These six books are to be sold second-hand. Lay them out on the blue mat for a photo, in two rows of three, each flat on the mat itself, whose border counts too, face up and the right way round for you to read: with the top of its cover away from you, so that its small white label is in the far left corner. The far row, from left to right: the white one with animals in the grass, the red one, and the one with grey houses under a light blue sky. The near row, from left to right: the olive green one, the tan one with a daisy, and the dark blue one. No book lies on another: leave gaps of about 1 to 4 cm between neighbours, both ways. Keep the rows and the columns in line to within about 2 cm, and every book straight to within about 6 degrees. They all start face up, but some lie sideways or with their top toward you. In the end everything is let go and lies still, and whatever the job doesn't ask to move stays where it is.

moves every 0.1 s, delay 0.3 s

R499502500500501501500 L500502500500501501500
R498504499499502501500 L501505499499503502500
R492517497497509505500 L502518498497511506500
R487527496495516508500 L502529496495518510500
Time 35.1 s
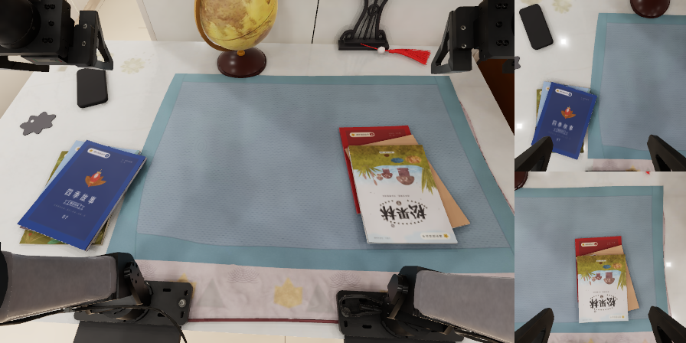C559 R571563330502588547600501494092 L433563337504589546600498495092

R477544492492526512500 L505547493492532516500
R471551491492536514500 L507555492492543519500
R468560490491545515500 L507564491491553521500
R468563492490551515500 L507567493491558521500
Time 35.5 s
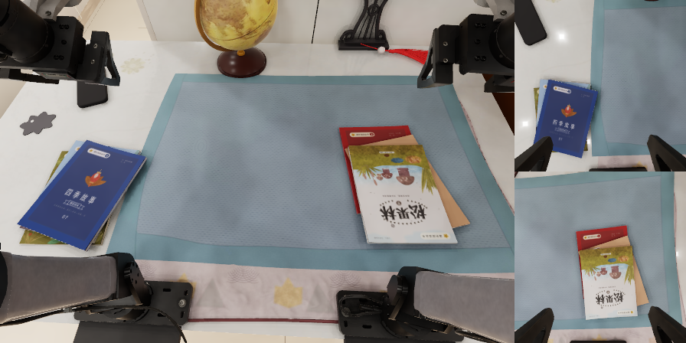C559 R566574329499593537598507484092 L434574336504593537598503483092

R469565494490555513500 L507569494492562519500
R469565495490558511500 L507570496491564517500
R469566497490557508500 L506569497491562514500
R470566498489556506500 L506568498490560511500
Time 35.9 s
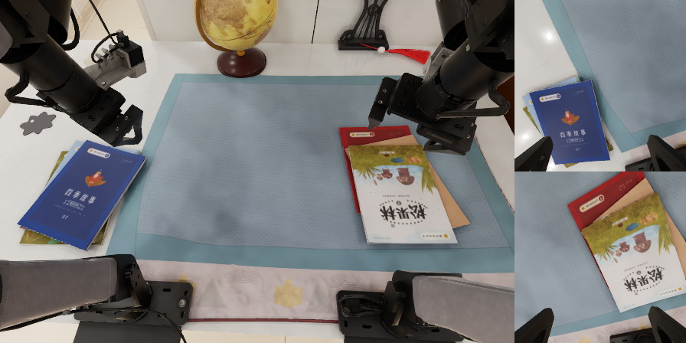C559 R554598323497598521583514446092 L437597331503598521575511435092

R476553500491548504500 L505554499492550507500
R482540501494540502500 L504541500494541505500
R489528503498528501500 L502528501497528503500
R494524500499519500500 L502523498498518502500
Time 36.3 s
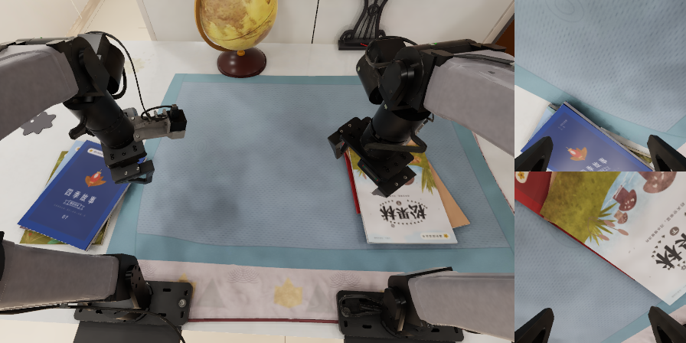C559 R544617319498600507553507415092 L439617330501600509532508406092

R497522499499511500500 L501519496498511501500
R499520498499507500500 L501518495497507501500
R499517498498504499500 L501516494497505501500
R500515497498502499500 L501514493496504500500
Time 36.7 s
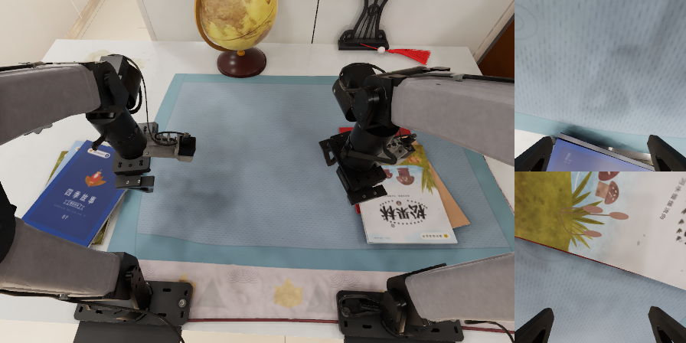C559 R541628320498600505527506404092 L439627331500600507506507400092

R500511496 L501510492496503500500
R500508494 L502507492496503500500
R500505494497501499500 L502506491496502500500
R501505493497501499500 L502506489495502500500
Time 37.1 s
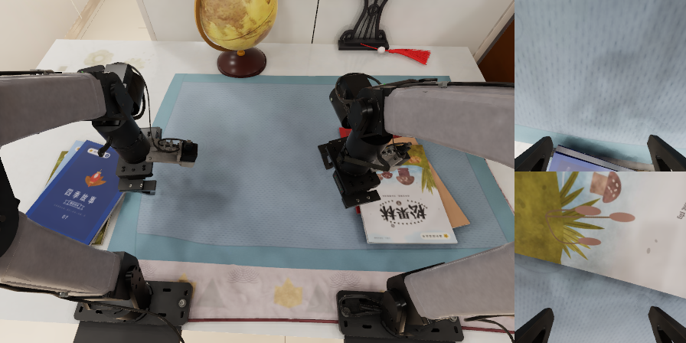C559 R540632321498600506525507403092 L439630332500600508504508400092

R501504492496501499500 L502505489495502500500
R501504491496501499500 L501505489495502500500
R501503492496501499500 L501504489495502500500
R501502493497501499500 L501503491495502500500
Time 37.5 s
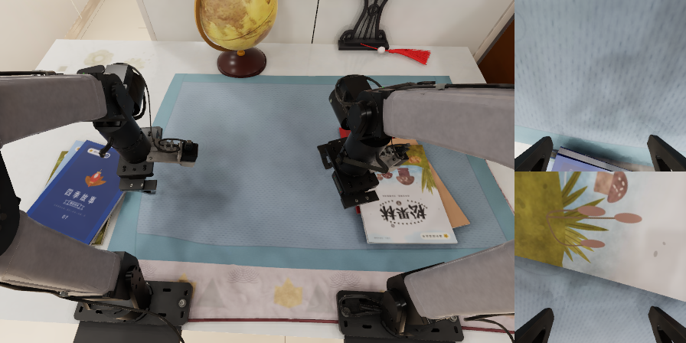C559 R540633322497600507525508403092 L439631332500600509503509400092

R501501494 L501502492496501500500
R501501494 L500501493497500500500
R502501495 L500500496
R502501495 L500500497
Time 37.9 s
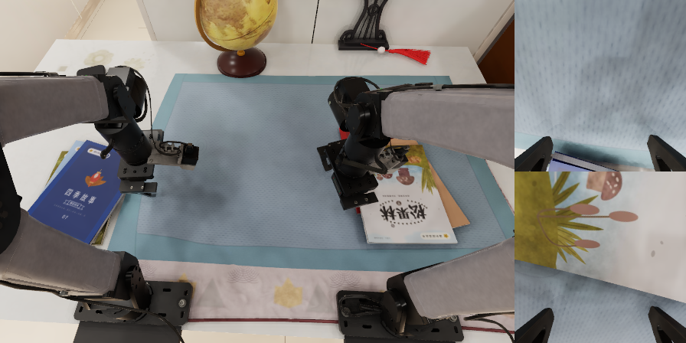C559 R540633321498600506524507403092 L440632331500600506502506400092

R502500496
R501500497
hold
hold
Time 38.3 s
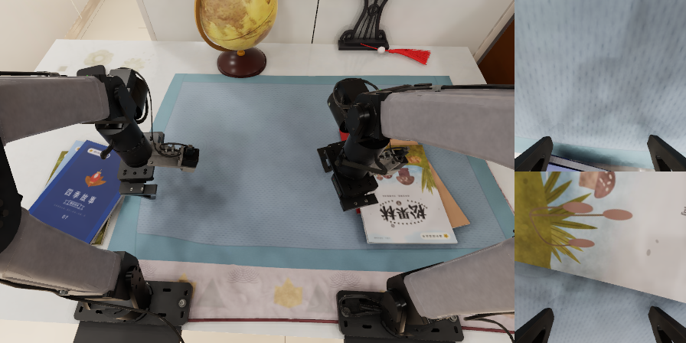C559 R540634320498600505524506403092 L440632330500600505502505400092

hold
R501502500 L500501501
R501504501 L500503501
R500505501 L500505501
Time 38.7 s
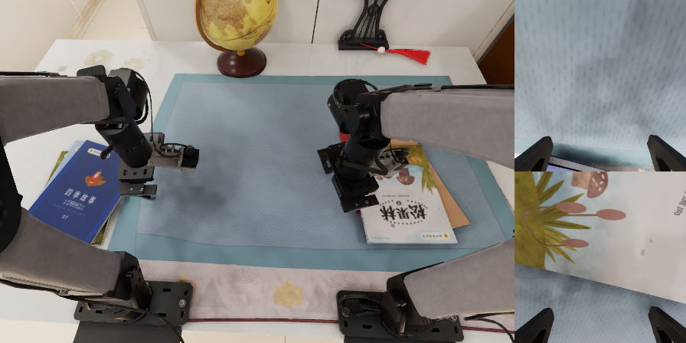C559 R540634320498600504524504403092 L440632329500600504502504400092

R500506503 L500506502
R499506505 L500507504
R499506507 L500507506
R499508507 L500507507
R499510507 L500507508503500500500
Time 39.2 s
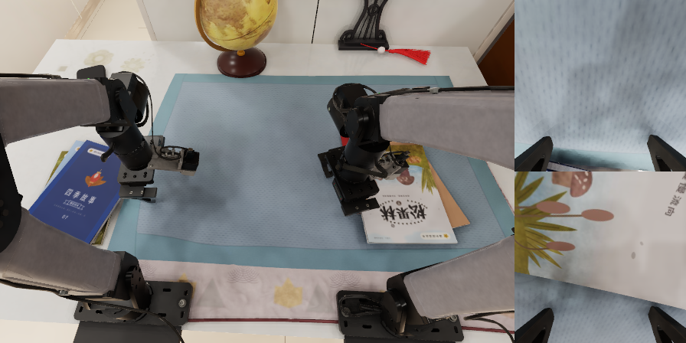C559 R541635318499600502524502403092 L440633328500600503502503400092

R499510507 L500507508503500500500
R499509507 L500507508503500500500
R499509507 L500507508503500500500
R499510506 L500507508503500500500
R499510507 L500507508503500500500
R499509507 L500507508503500500500
R499510506 L500507508503500500500
R499510506 L500507508503500500500
R499510506 L500507508503500500500
R499510506 L500507508503500500500
R499509506 L500507508503500500500
R499510506 L500507508503500500500
R499510506 L500507508503500500500
R499509506500500500500 L500507508501500500500
R499508506498500499500 L500507508499500500500
R499508507497500499500 L500507509497500500500
R499507507496500498500 L500506509496500500500
R499506507496499498500 L500506508496500500500
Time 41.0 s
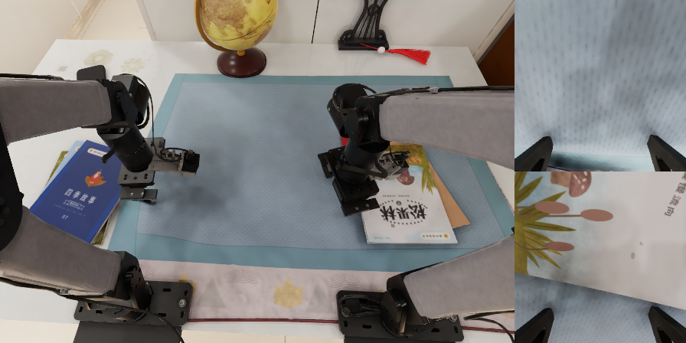C559 R541635318499600501524501403092 L440634327500600501502501400092

R499506507495500498500 L500506508495500500500
R499507507 L500507507
R499508507 L500507507
R499509507 L500508507
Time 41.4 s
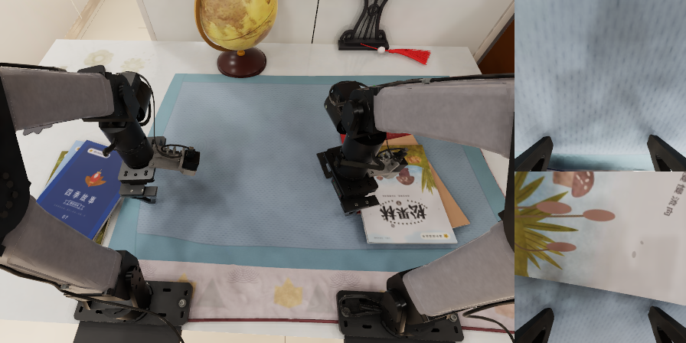C559 R541635318500600495524496403092 L440634328500600496502496400092

R499509507 L500508507
R499509507 L500508508
R499509507 L500508508
R499509507 L500508508
R499509507 L500508507
R499509507 L500508507
R499509507 L500508507
R499509507 L500508508
R499509507 L500508508
R499509507 L500508507
R499506507 L500505507
R499503507 L500502508
R499496507 L500495507
R499489507 L500488507
R499481507 L500480508
R499474507 L500473508
R499472506 L500471507
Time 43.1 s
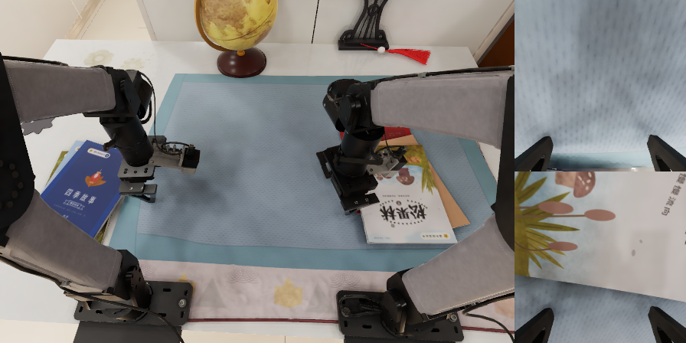C559 R541634318501600493524492403092 L440633328500600493502493400092

R499470504 L500471504
R500469504503499500500 L501471504502498500500
R500468504504499501500 L501471505503496500500
R506466507504494501500 L506471511503487501500
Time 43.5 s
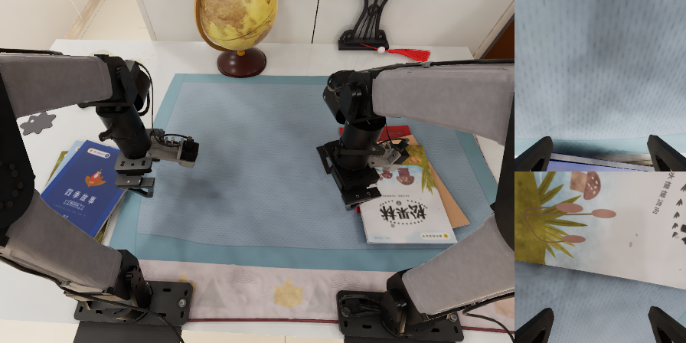C559 R541630319501600491524491403092 L440628329500600491502491400092

R512465508503489501500 L511472515503477501500
R527468515503476502500 L519477522503462502500
R541471518503465503500 L523485525502450503500
R555478523503451504500 L527493527500440503500
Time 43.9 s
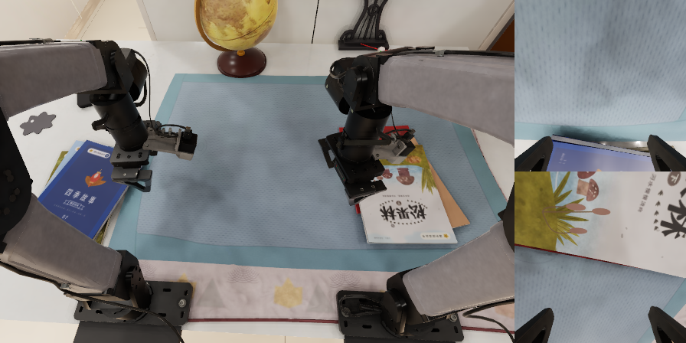C559 R541623320501600491527491404092 L441622331500600493509493401092

R561484526503439504500 L528496529500434503500
R565491529502431504500 L529495531501430504500
R567496529501427504500 L530494533502428504500
R568496531502424504500 L530495533503427504500
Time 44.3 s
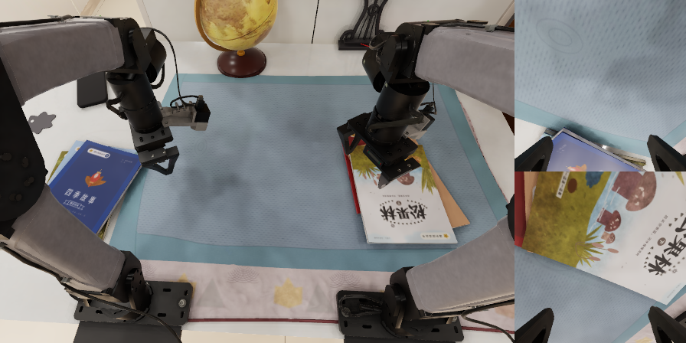C559 R556617326499600494557495418092 L449619338499600493553495415092

R571494532503422505500 L529496533502427504500
R573494533504421505500 L529496532502426504500
R574494533504420505500 L529496533502427503500
R575495531503419504500 L530496531503427503500
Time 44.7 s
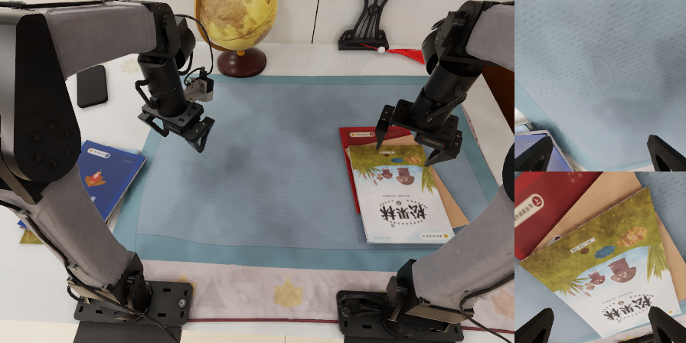C559 R573617332498600492590499457092 L458619345498600493590499457092

R574496530503419504500 L530497531502427503500
R568501526503425504500 L530497530502428503500
R560506522502431504500 L530498530501428503500
R543516514501446504500 L525503525501435503500
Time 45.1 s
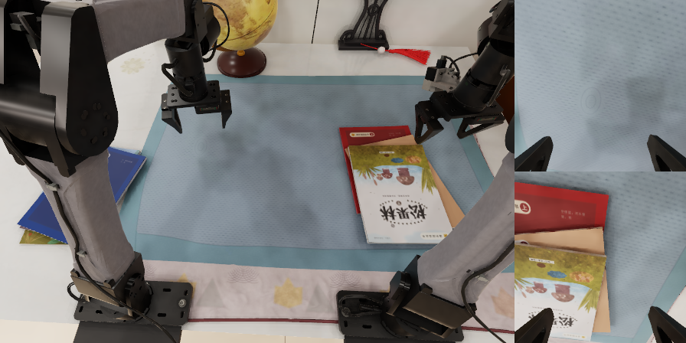C559 R597617343498600494596504529092 L469619356498600494595504530092

R527523508500459504500 L522507521500442503500
R513526503501473503500 L514515513499456502500
R509527504502484502500 L510520510500467501500
R509524506504491500500 L505524506500479500500
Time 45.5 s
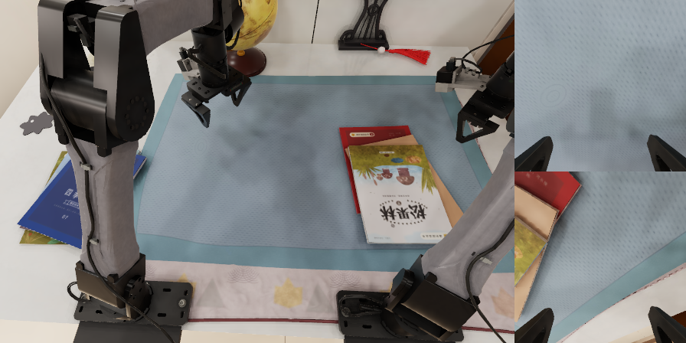C559 R613622348497600493567507574092 L478620365498600495561505579092

R511523508505495499500 L505526507501487500500
R511520509505497499500 L505527507501492499500
R512518509505498499500 L505525508502495499500
R511514509505499499500 L505519508502497499500
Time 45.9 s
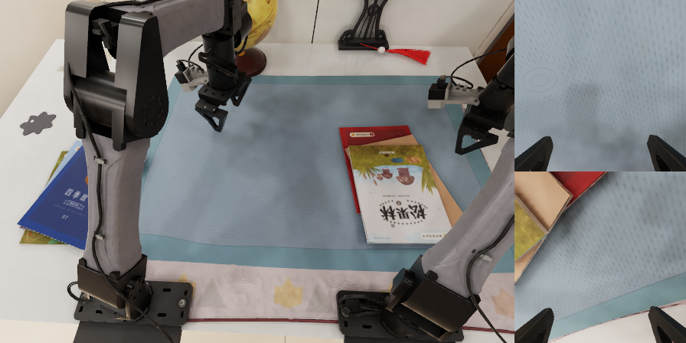C559 R612628347495599490557511581092 L479624365497600493541508591092

R511512508505499499500 L505515508503497498500
R510509507505499499500 L505512508502498498500
R510507507504499499500 L504510506502498499500
R510506506504499499500 L504507507502498499500
